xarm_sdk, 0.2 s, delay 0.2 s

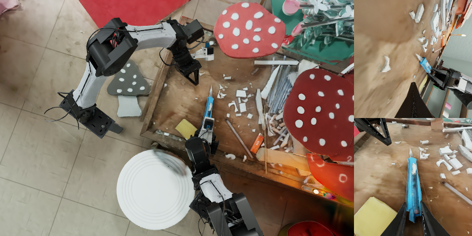R 223 -88 15, 71 31 -64, 41 -91 1, 30. L 343 48 37, -24 -73 -64, -18 -62 77, 0. Camera 72 -66 1010, 12 9 -99, 60 -80 0
right.set_servo_cartesian([223.1, -87.7, 15.0, 179.0, -50.5, 25.0])
right.set_gripper_position(269)
left.set_servo_cartesian([343.1, 48.0, 37.0, 130.0, 1.0, -17.5])
left.set_gripper_position(0)

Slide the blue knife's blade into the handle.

right.set_servo_cartesian([241.0, -83.8, 15.2, 179.0, -49.6, 38.7])
right.set_gripper_position(174)
